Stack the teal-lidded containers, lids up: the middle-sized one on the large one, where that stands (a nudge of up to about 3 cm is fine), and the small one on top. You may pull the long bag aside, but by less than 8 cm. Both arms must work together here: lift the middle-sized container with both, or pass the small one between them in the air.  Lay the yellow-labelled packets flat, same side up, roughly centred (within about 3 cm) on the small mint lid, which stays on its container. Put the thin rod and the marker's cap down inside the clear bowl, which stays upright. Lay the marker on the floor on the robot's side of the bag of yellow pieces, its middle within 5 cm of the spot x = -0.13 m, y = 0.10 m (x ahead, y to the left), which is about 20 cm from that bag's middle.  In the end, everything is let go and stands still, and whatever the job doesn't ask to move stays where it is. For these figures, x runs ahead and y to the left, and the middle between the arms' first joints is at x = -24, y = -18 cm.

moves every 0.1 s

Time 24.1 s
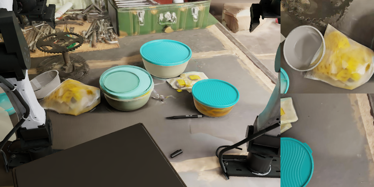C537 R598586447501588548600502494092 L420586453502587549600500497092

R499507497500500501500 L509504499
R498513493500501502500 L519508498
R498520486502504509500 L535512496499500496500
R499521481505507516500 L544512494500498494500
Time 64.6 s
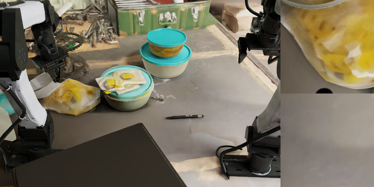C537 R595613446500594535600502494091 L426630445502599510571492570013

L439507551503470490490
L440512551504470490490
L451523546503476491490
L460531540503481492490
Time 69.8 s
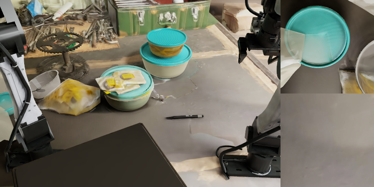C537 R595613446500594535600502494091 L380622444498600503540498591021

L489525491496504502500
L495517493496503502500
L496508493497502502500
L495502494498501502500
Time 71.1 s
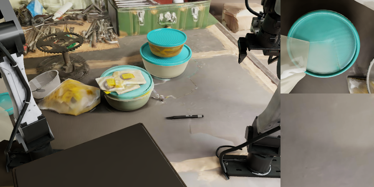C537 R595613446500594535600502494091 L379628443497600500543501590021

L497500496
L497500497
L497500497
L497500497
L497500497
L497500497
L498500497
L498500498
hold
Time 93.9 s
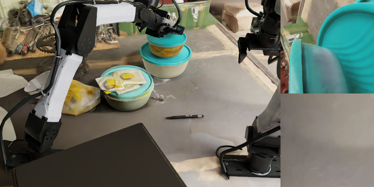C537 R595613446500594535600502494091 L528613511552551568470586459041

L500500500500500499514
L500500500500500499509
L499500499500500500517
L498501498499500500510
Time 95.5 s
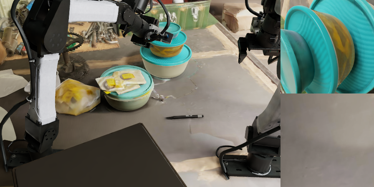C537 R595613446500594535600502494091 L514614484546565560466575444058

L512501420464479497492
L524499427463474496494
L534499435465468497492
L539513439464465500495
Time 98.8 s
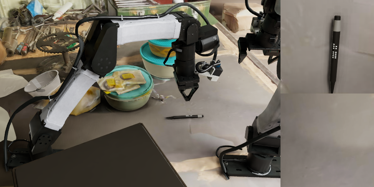C537 R595613446500594535600502494091 L538638432511599508512506401047

L498492497
L498492497
L498491498
L499491498
L499490498
L499501498
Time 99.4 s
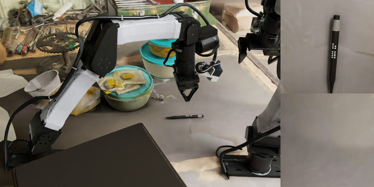C537 R595613446500594535600502494091 L538638432511599507512506401047

L500512497499501498500
L499529495497502500500
L498538493495504500500
L499538494495504500500
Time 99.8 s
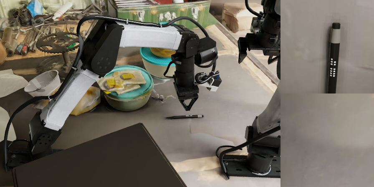C537 R595613446500594535600502494091 L539650431512599506511504401047

L498537494496504501500
L500531496497503501500
L498531497497503503500
L495530496496503505500
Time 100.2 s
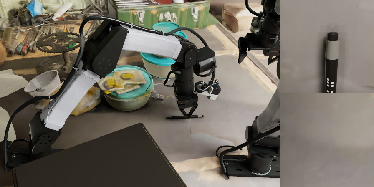C537 R595613446500594535600502494091 L540657431513599505510503401047

L492529495496502506500
L491527494496502506500
L491525495496502506500
L492520496497502505460
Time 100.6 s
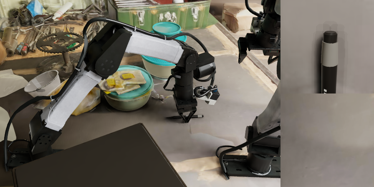C537 R595613446500594535600502494091 L539661430511599502509501400036

L492520495497502505460
L491520498498501505475
L491520500499501505488
L491520500499501505488
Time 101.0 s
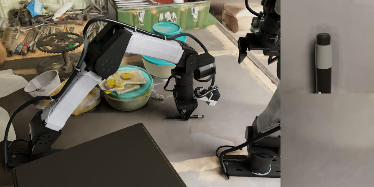C537 R595613446500594535600502494091 L540661429512599501509500400012

L491520500499501505488
L490520500499501505490
L491520500499501505490
L490520499499501505490
L491520500499501505490
L490520500499501505490
L491520500499501505490
L490520500499501505490
L490520500499501505490
L494499500499501503490
L497479500500500500490
L492464499
L489449499501499498490
L473441493503494496490
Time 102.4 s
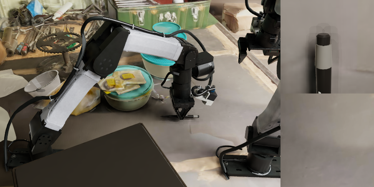C537 R595613446500594535600502494091 L534656427506600498509498400012

L459439489504489494490
L437451483503483496490
L427467481502478497490
L420482481501475499490
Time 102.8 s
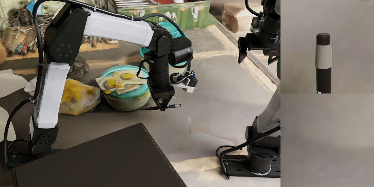C537 R595613446500594535600502494091 L514642419510599501523499403012

L418489483501474500490
L416492488502473500490
L416495492502472500490
L416499495503472499490
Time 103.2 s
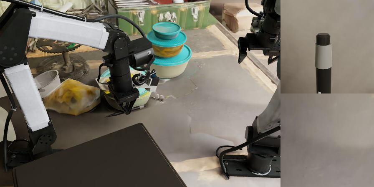C537 R595613446500594535600502494091 L486640413510599504547499412012

L415502495502473500490
L413508496501474501490
L414512498501475501490
L420521500501478501490
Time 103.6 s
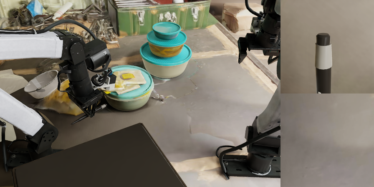C537 R595613446500594535600502494091 L457642412509599509573500432012

L426528501501483501490
L446534499500492501490
L464537498499500501490
L484531498499506500490
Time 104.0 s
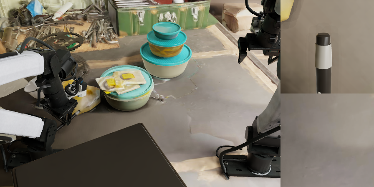C537 R595613446500594535600502494091 L439653414506599513585502447012

L493526496498507500490
L499520495498506499490
L499518495498503499490
L499512495
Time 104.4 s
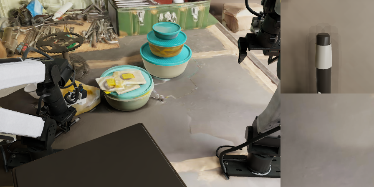C537 R595613446500594535600502494091 L438659414507599513582502443012

L499506496
L500503497
L500503497
L500502497
L500502497
L500502497
L500502497
L500502497
L500502497
L499502497
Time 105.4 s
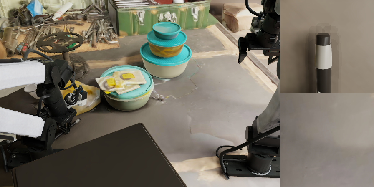C537 R595613446500594535600502494091 L438660413507599512582501443012

L499502497
L500502498
L500501498
hold
hold
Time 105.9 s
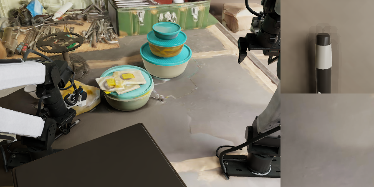C537 R595613446500594535600502494091 L438660413507599512582501442012

L500501499499500501523
L500501499499500500523
L500501499500500500517
hold
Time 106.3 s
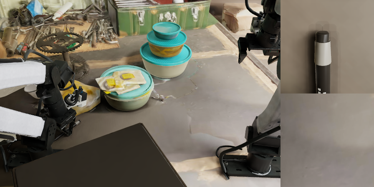C537 R595613446500594535600502494091 L438661413507599511582501442033

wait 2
L500489500
L500479500
L504460505501501500500
L509444515505503500500
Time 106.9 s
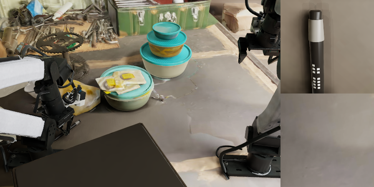C537 R595613446500594535600502494091 L438654410506600507581499442033

L526437526508509501500
L538439531508515503500
L551447537508519506505
L557453541509521508505
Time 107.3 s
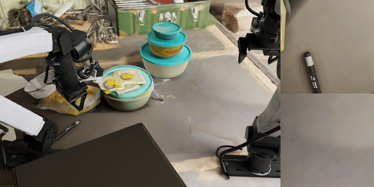C537 R595613446500594535600502494091 L453636419507599511565504424037

L561461543510523509505
L563466545511524510500
L565470545511527510500
L567473545511529510500
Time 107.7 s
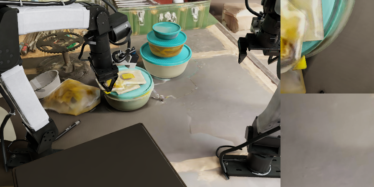C537 R595613446500594535600502494091 L476627433502599517541514410040

L568478545510530511505
L570481544510531512505
L572487543510532512500
L573492542510533513500
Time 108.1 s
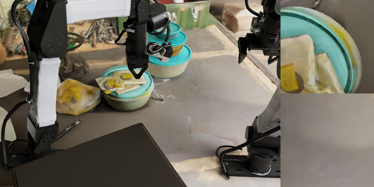C537 R595613446500594535600502494091 L500624446498597523509523403044

L567502536508529512500
L562510530508525510500
L545521517506517507500
L531527506505511505500
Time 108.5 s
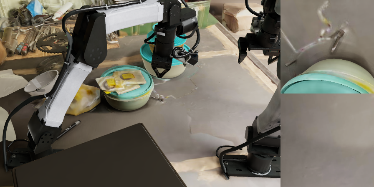C537 R595613446500594535600502494091 L519630454495596527484526405044

L517524499504506503500
L510521497504503502500
L502517497502502503500
L499508498502501503500
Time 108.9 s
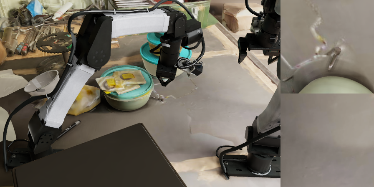C537 R595613446500594535600502494091 L522637453495596529480527406044

hold
L501498501
L501498501
L501498501
L501498501
L501498501
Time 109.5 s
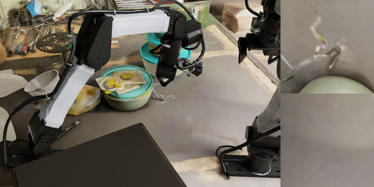C537 R595613446500594535600502494091 L522637453495595529480528406044

L501498500
hold
hold
hold
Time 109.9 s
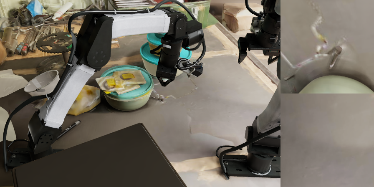C537 R595613446500594535600502494091 L522637453494595531480529406044

hold
L500510502500499501500
L500520504
L497538506496496509500
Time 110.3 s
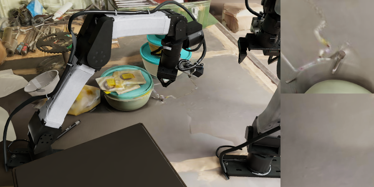C537 R595613446500594535600502494091 L523639454494595531480530407044

L492553506492493516500
L491554508492492516500
L492547510495493512500
L493529512498494505500
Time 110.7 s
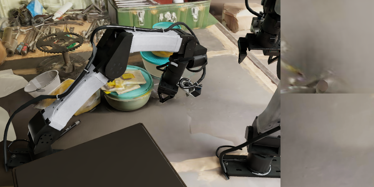C537 R595613446500594535600502494091 L521656453477595523478518404044

L494519514501495501500
L492516510500496501500
L489520505498497504500
L488521501497497505500
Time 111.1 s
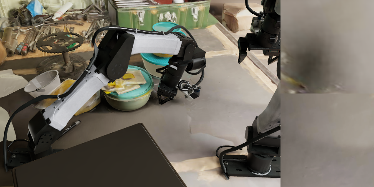C537 R595613446500594535600502494091 L521659455476594523480518404044

L488523501497497505500
L488522501497497505460
L488521501497497505460
L489520502497497505478
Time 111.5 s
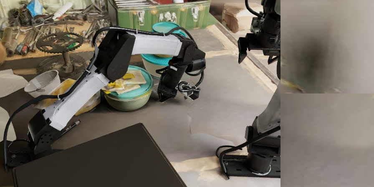C537 R595613446500594535600502494091 L520660455475594523479518404012

L490519501497497504489
L490519501497497504489
L490519501497497504489
L490519501497497504490
L490519501497497504490
L490518501497497504490
L490518501497497504490
L490518501497497504490
L491518501497497504490
L490518501497497504490
L490518501497497504490
L498500498498498502490
L505480495500500500490
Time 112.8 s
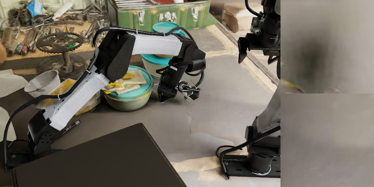C537 R595613446500594535600502494091 L520660455473594522479517404012

L510462489501499498490
L516445486504498494490
L513435472509490485490
L505432460512483479490
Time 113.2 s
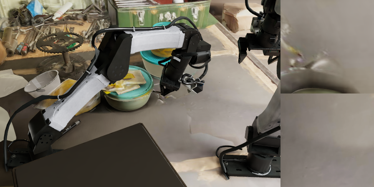C537 R595613446500594535600502494091 L521648449475594524483520404012

L491427453514473469490
L486422453516466460490
L476429454512460456490
L471441455507458455490
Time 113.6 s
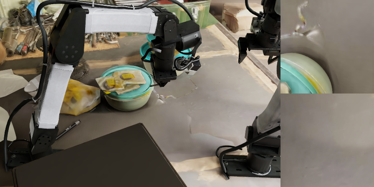C537 R595613446500594535600502494091 L516627434504593537522535409012

L466451458501457455490
L463454460497458455490
L458455464493458454490
L454455466490458453490
